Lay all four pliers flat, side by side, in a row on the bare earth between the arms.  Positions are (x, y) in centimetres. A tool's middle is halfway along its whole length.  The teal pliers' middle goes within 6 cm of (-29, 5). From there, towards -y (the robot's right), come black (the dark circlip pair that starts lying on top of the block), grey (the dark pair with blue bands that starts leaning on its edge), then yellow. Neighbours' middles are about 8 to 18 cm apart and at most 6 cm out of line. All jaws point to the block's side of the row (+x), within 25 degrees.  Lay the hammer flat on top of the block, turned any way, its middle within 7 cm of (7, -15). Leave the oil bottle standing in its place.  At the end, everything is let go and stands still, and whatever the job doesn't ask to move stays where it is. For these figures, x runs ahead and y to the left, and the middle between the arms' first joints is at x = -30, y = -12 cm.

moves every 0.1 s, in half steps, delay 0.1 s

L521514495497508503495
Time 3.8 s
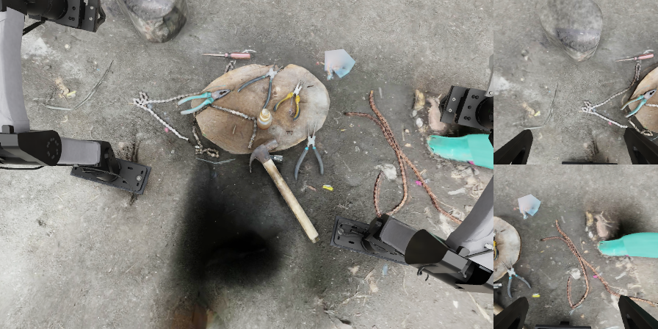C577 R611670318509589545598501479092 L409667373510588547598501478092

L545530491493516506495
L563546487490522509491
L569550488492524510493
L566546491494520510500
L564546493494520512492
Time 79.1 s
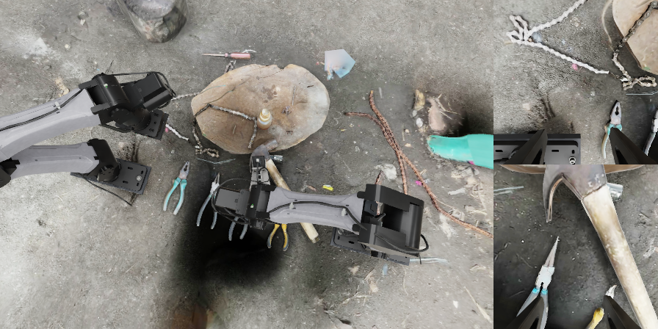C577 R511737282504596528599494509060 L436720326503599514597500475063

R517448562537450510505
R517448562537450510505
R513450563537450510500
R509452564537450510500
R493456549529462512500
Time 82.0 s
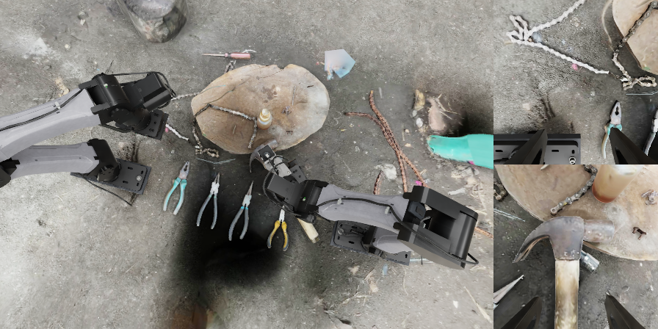C577 R521739300482583553583484553065 L436720326503599514597500475063

R489484505504500507500
R491484504503500505500
R491484504501500506500
R493486504
R493486504
R490484502501500506500
R490486502501500506500
R490486502
R490486502
R490486502501500506500
R490486502501500506500
R492486502
R485500508501500506500
R482512510503502505500
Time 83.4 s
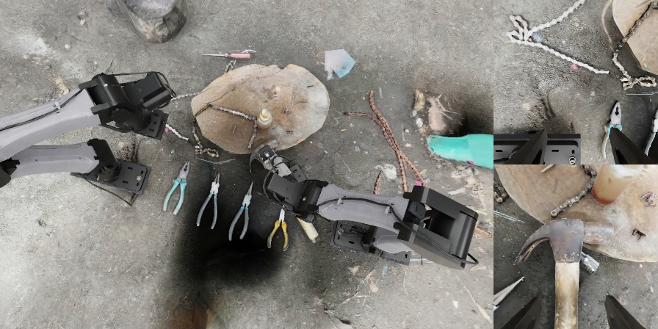C577 R521739301481582554583484553065 L436720326503599514597500475063

R482516510
R486526509
R490526511
R492526510
R496520507
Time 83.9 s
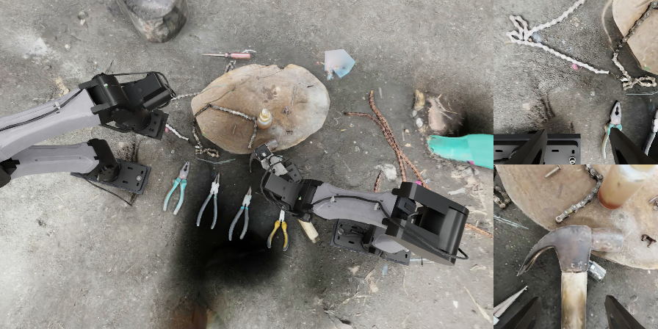C577 R518742302479581555584486553065 L436720326503599514597500475063

R497520507
R499522506
R502528508
R504528507
R505522503
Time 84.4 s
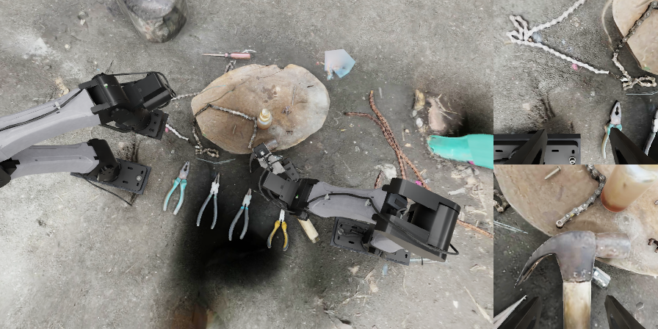C577 R516744304479580556584486552065 L436720326503599514597500475063

R506518501
R508518498
R507518496
R509518496497500495500
R509520496497500495500
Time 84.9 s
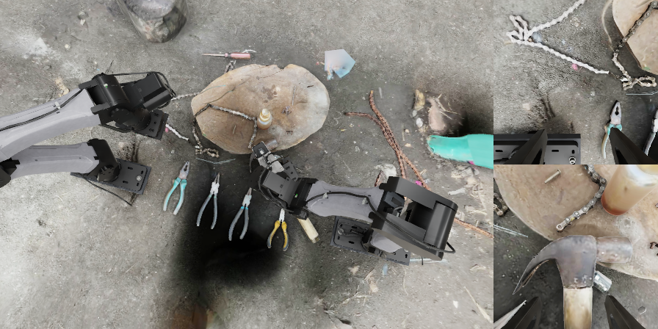C577 R516744305478580556584487552065 L436720326503599514597500475063

R509518496497500495500
R511518495497500495500
R509518496497500495500
R509518496497500495500
R509518496497500495500
R509518496497500495500
R509518496497500495500
R509516496
R507510496
R506506499
R506506499
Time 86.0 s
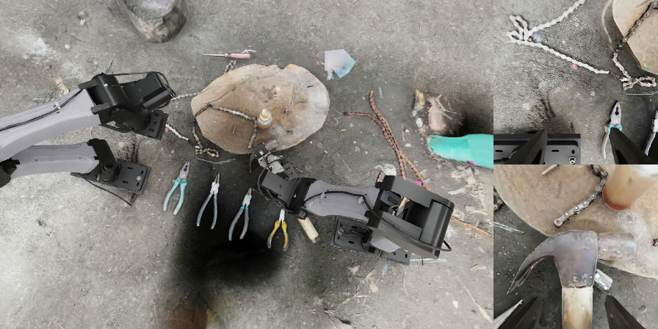C577 R517746304480581555584486552065 L436720326503599514597500475063

R505506497
R505506497
R505506497
R505506497
R503506497
R503506497
R503504497
R503504497
R503504497
R503504497
R501504498
R501504498
R501504498
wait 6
R500500498500498500460
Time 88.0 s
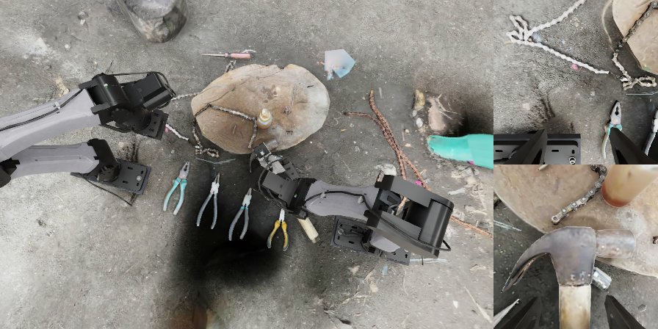C577 R517746304480581555584485552065 L436720326503599514597500475063

R500500498500498500460
R500500498500498500460
R498498499498500500472
R498498499498500500473
R498498499498500500473
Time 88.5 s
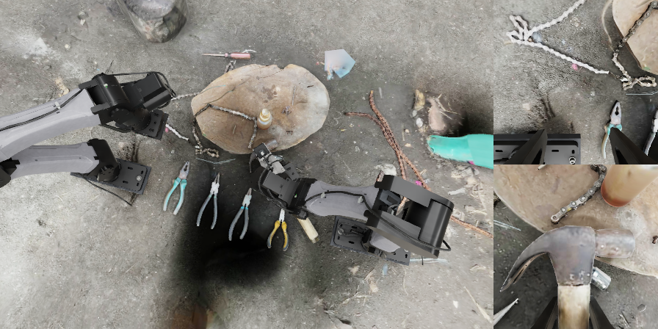C577 R517746304480581555584485552028 L436720326503599514597500475063

R501470494
R501442487
R504396483498494500490
R502352483500490502490
R485360497507492511490
R472342521509480512490
